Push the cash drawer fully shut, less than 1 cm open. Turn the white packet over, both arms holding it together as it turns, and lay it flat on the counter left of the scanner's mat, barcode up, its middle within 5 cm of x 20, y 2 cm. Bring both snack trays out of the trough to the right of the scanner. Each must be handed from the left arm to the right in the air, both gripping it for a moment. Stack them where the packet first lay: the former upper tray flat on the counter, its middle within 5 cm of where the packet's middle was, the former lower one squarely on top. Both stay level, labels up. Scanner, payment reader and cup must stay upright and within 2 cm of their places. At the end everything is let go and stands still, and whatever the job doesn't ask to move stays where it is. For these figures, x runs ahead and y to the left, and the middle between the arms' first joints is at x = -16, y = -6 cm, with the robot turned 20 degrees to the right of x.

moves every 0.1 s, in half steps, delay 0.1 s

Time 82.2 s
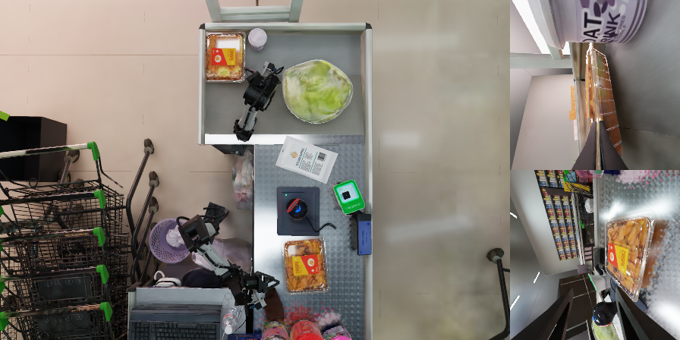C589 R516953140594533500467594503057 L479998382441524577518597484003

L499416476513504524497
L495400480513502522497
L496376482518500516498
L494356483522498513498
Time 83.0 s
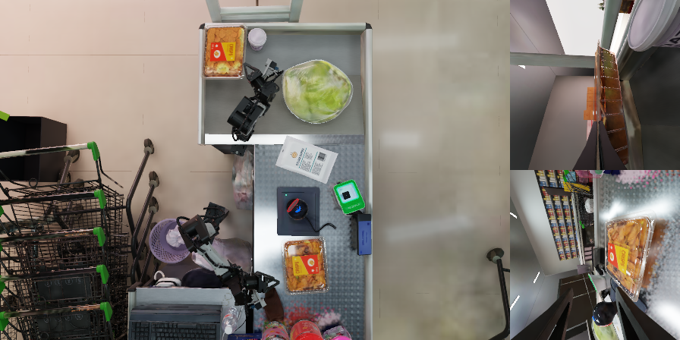C589 R516953140594533500467594503057 L480964378442503581506600500003

L509392479496510515497
L514404486496510513497
L515438492494510513497
L514458496493510511497
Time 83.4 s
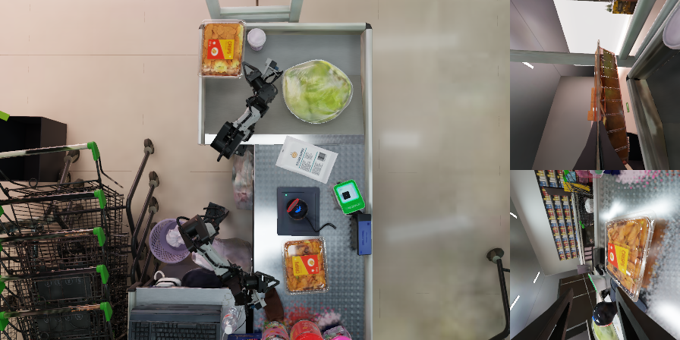C589 R516953140594533500467594503057 L480948375443501582502600500003

L512472498497508506497
L510474499502508502497
L512474500506508497497
L512472500509508495497
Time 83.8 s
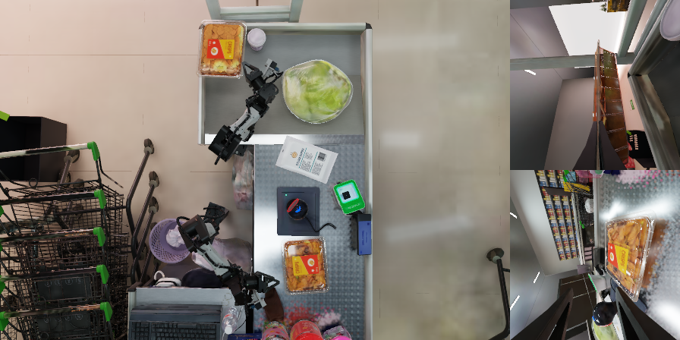C589 R516953140594533500467594503057 L480949375443502582496600494003

L512470500511508492497
L512468500513508492497
L510468501513508492497
L510468501513508492497
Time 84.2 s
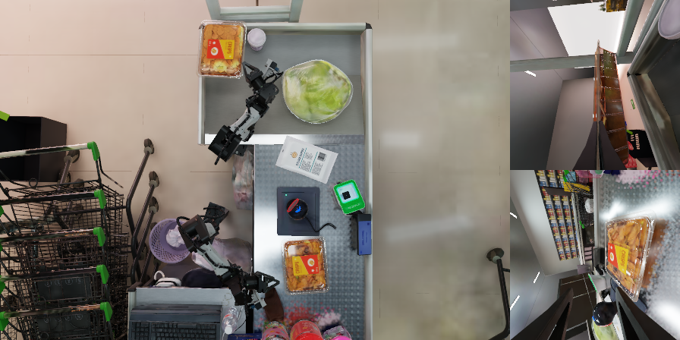C589 R516953140594533500467594503057 L480949375443503582495600493003

L510468501513508490497
L510468501513508490497
L512468500513508490497
L512468500513508490497
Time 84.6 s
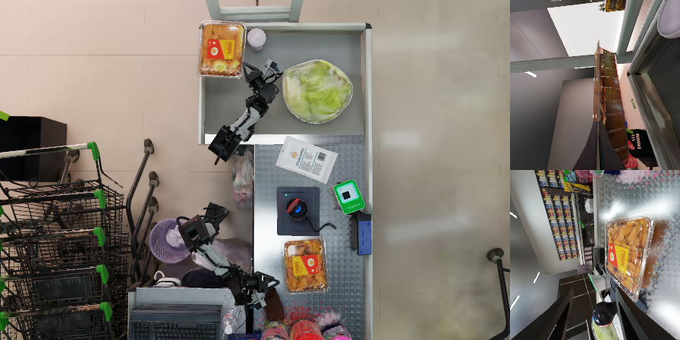C589 R516953140594533500467594503057 L480949375443503582494600493003

L512468500515508490497
L510468501515508490497
L510468501515508490497
L510466501515508490497
L510468501515508490497
L510468501515508490497
L510468501515508488497
L510468501515508488497
L510468501515508488497
L510466501515508490497
L512468500515508490497
L512468500515508488497
L510466501515508488497
R512462543501488492500 L563446492515534488497
R524422588502476484500 L619426482515560488497
R533392627503468479500 L662408474514580486497
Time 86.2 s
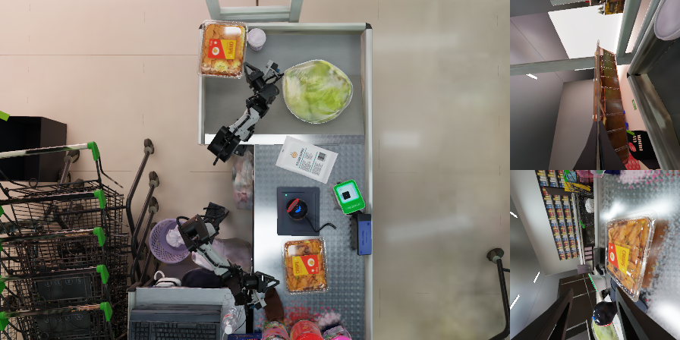C589 R517949143595530503470595500057 L486946373452502587494600494003

R540382648507462477500 L672408471510588487497
R544406651513466480500 L668420459505590493497
R550432651516470486500 L667430447503592496497
R559454652517476488500 L664434426503594496497
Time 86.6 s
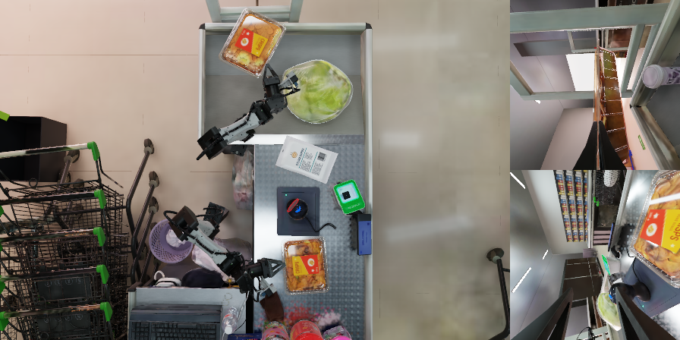C589 R525932170595518527482598495057 L511936367491502600496600498003

R566464645512484486500 L660434412503596492497
R571476638510490487500 L649434391503596490497
R576488631510496487500 L639434379502596488497
R583502626511500488500 L625436362502596486497
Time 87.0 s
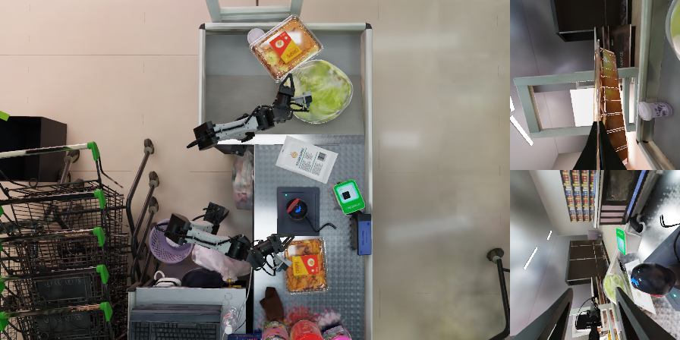C589 R534927199588512545489599495057 L535931353535505594491600498003

R587506624511502488500 L611438352502596484497
R584496616508502487500 L593440338500596482497
R583476608508502481500 L580438328499596480497
R574462587509504479500 L560438318497596478497
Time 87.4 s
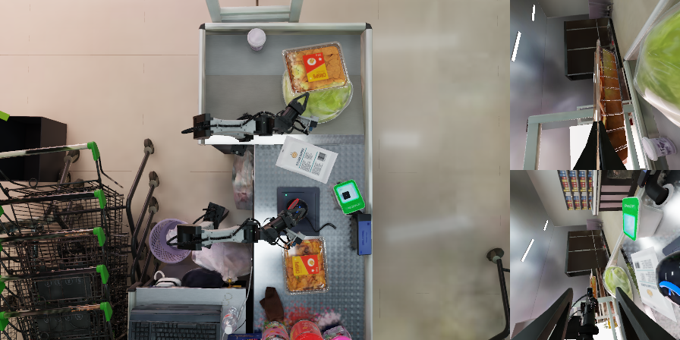C589 R545933223584513553487599496057 L550931330572509569487599500003

R562464572509506479500 L546436312495596476497
R545470547510508483500 L521438310493596475497
R534476530508508487500 L505438308490596473497
R524478511507508489500 L483442315488594473497
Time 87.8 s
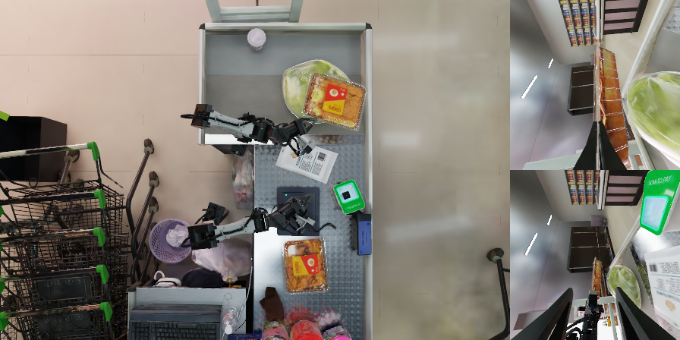C589 R552931234583507555493600497057 L556931303595511531487599504003

R518480502507508491500 L470450320487590476497
R514486500507508493500 L462458340487580478497
R512488500507506495500 L460468354487574480497
R512490500505506495500 L464470382487562482497
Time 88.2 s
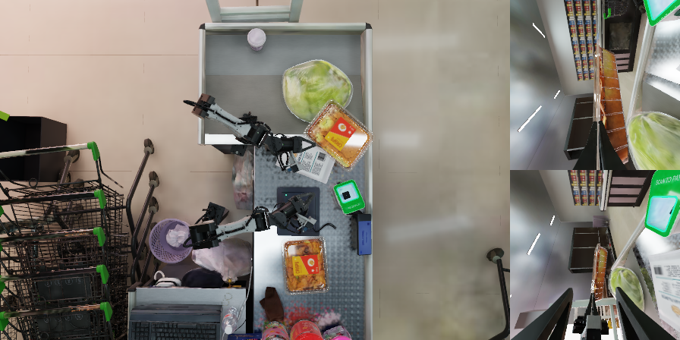C589 R553930234584506555495600497057 L553931278599511493489599506003

R512492502505506495500 L466464400485554480497
R512492502505506495500 L472454425483542478497
R512492502505506495500 L478452438483534478497
R512492502505506495500 L482448456483526476497
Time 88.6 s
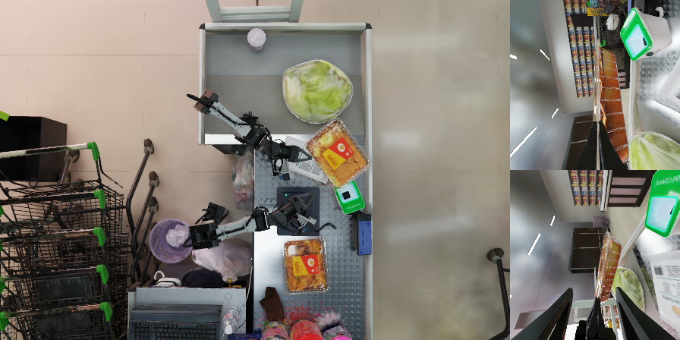C589 R553930234584506554495600498057 L550934269596514476488599508003

R512492502505506495500 L485446466483520476497
R510492501505504495500 L488444471483518476497
R506492499504504497500 L488442473483516476497
R502492500 L488442473483516476497
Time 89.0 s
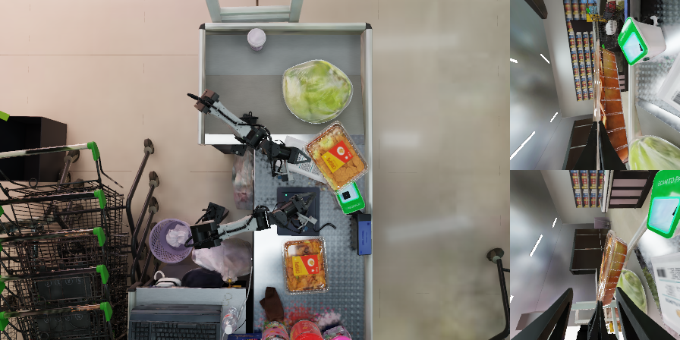C589 R554930235585504553496600499057 L550934268596514474488599509003

R502494500 L488442473483516476497
L489442475483516476497
L489442475483516476497
L491442477483514476497
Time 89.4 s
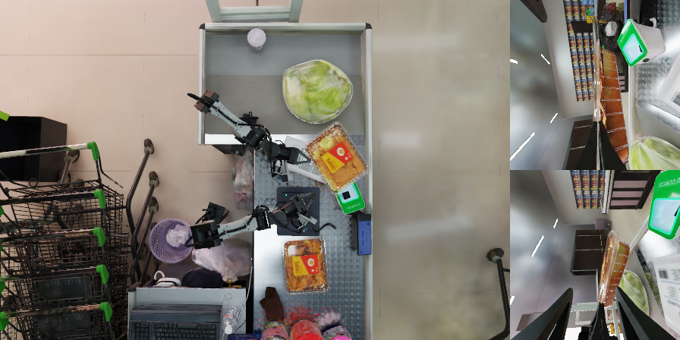C589 R554929235585503552496600500057 L549934267595514472488599508003

L491442481483512476497
L492442483483510476497
L492444483483510476497
L492444483483510478497
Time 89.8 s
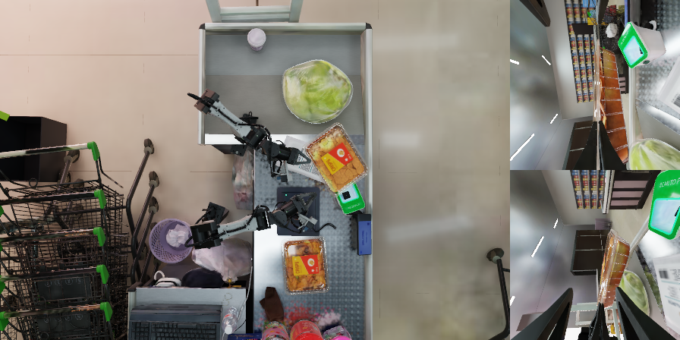C589 R554929235585503552496600500057 L549934266595513471489599508003

L492444485483510478497
L492444487483510478497
L492444487483510478497
L492444487483510478497
L492444487483510478497
L492444487483510478497
L494446489485508478497
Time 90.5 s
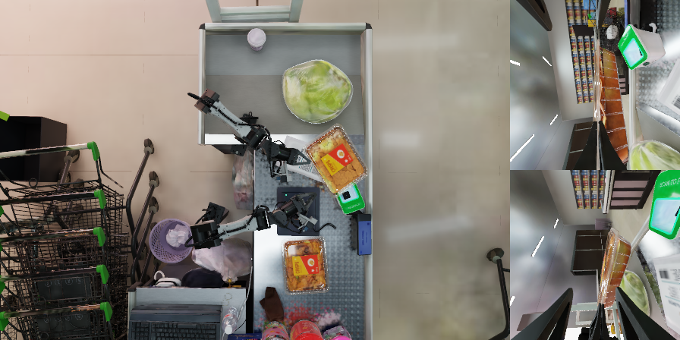C589 R554929235585503552497600500057 L549933265594513470489599508003

L495448491485506478497
L495448493485506478497
L495448493485506480497
L495448493485506480497
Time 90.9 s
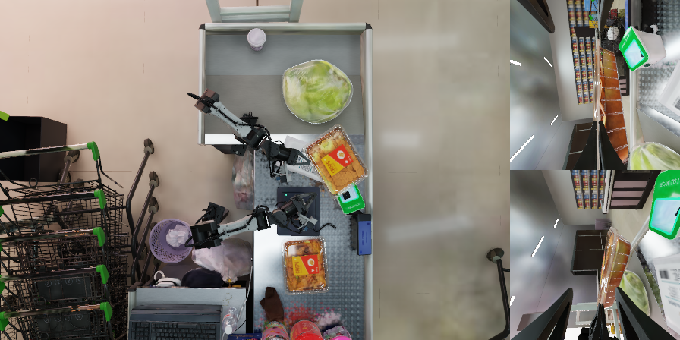C589 R554929235585503552497600500057 L549933265594512469490599507003

L495448493485506480497
R509498505 L495448493485506480497
R518494512 L495448495485504480497
R526494517 L495448495485504480497
R528496516 L495450495487504482497
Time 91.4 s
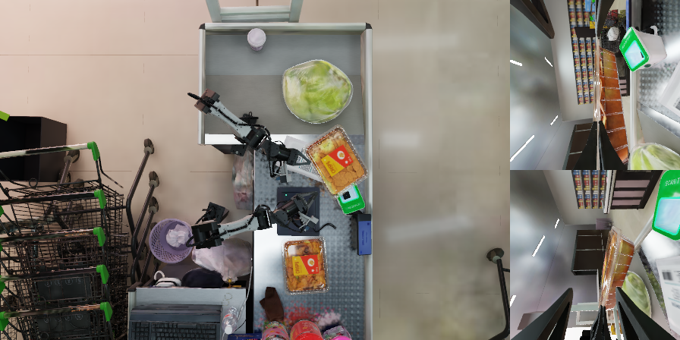C589 R556927236585501553498600500057 L549933265594511469491599507003

R522504511 L493452495487504482497
R515508506 L493454495487504482497
R508516503499500506500 L493454495487504482497
R504518501499500506500 L493454495488504483498
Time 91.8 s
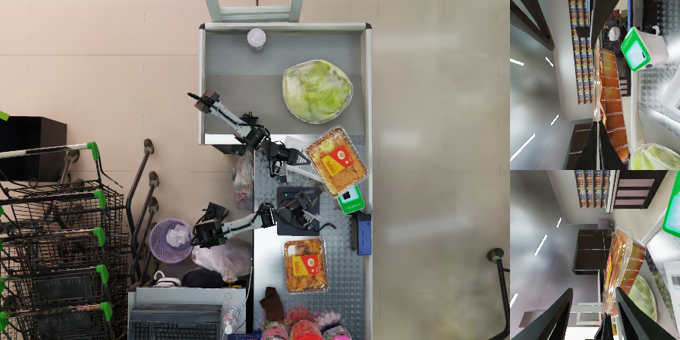C589 R559925238585500553500600501057 L549933265594510469491599506003

R504520499499500506500 L493454495488504483498
R502516500499500506500 L493454495488504483497
R502516500499500506500 L493454495488504483497
R502516500499500506500 L493454495488504483497
R502516500499500506500 L493454495488504483498
R500514500 L496456497488504483497
